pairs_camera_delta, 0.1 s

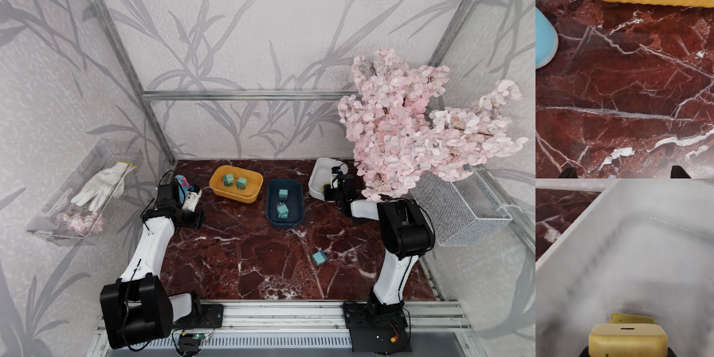R 287 40 1016, -8 -27 96, 99 -8 7, 41. L -272 147 832, 12 17 98, 97 18 -15, 56. Camera 879, 0 -64 -77

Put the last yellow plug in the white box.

R: position x=-2 y=-8 z=-3 rotation rx=+0.9 ry=-0.5 rz=-0.1 grip=-13 | L: position x=+0 y=+0 z=+0 rotation rx=+0.0 ry=+0.1 rz=+0.0 grip=-1
